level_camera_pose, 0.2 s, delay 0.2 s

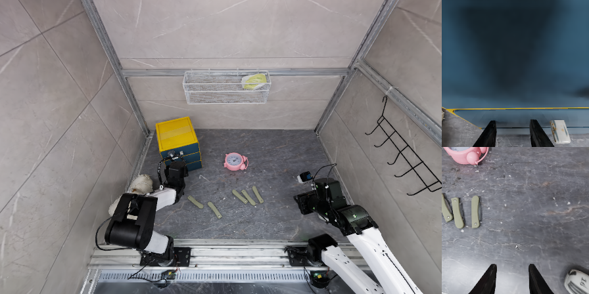R 323 707 324, -16 77 62, 97 0 26, 33. L -241 760 528, -30 43 85, 95 2 32, 33. Camera 875, -1 76 65, 100 1 0
R581677331484577562597500526033 L440690382470543585595502532033

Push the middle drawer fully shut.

R581677331483577562597500526033 L438691373464550578592507538033
